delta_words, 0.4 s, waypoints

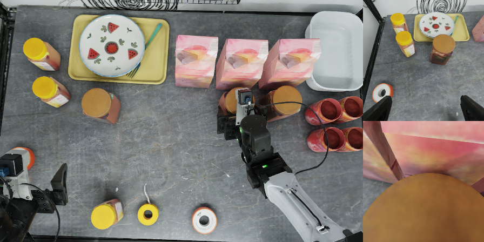R 165 801 163, -15 62 77, 99 2 17, 89. L -293 628 -6, 3 66 75, 100 0 -5, 90. Camera 865, 1 99 15, 100 -1 0

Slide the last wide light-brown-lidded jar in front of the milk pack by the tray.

R right 7 down 6 near 24 tipnear 5 tipright 2 open 1 L right 27 down 34 away 47 cw 4
